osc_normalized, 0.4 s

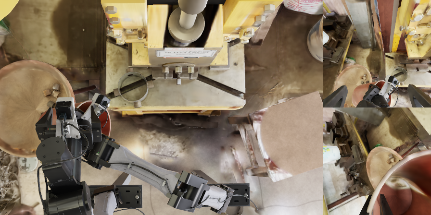R 292 289 192, 58 41 -70, -44 -56 -70, 12. L 270 233 470, 82 8 -57, 3 -100 -9, 92. Camera 208 35 1365, 8 -2 -100, -1 -100 2

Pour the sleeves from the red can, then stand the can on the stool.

[-0.090, -0.285, 0.031, -0.138, 0.089, -0.066, 1.00, 0.000, 0.000, 0.000, 0.000, 0.000, 0.000, -1.00]
